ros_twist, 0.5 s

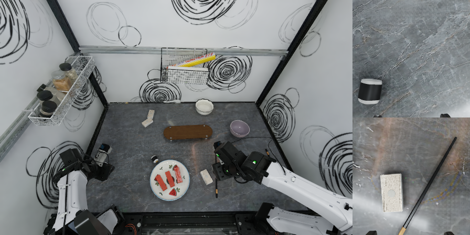R 194 -141 133, 33 14 -93, 32 -95 -2, 60. L 223 384 95, 51 -15 -85, -31 -95 -2, 50. Camera -57 67 800, 64 -2 -77, -1 -100 1

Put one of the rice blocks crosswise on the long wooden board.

right_twist: {linear: {x: -0.016, y: 0.033, z: -0.047}, angular: {x: -0.03, y: 0.03, z: 0.09}}
right_gripper: {position: 0.060}
left_twist: {linear: {x: -0.005, y: 0.057, z: -0.032}, angular: {x: 0.06, y: -0.17, z: -0.06}}
left_gripper: {position: 0.050}
